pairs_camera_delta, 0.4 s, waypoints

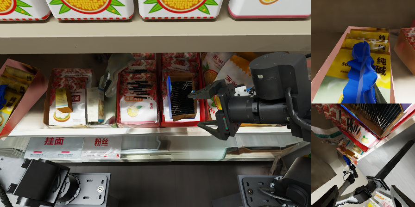R 104 16 447, -71 4 70, 34 89 30, 80. L -556 32 602, 15 -72 68, 99 12 -10, 26. Camera 595, -1 -53 -85

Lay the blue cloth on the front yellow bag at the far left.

R: position x=+0 y=+0 z=+0 grip=+1 | L: position x=-3 y=+4 z=+4 rotation rx=-1.5 ry=-0.7 rz=-0.1 grip=-3
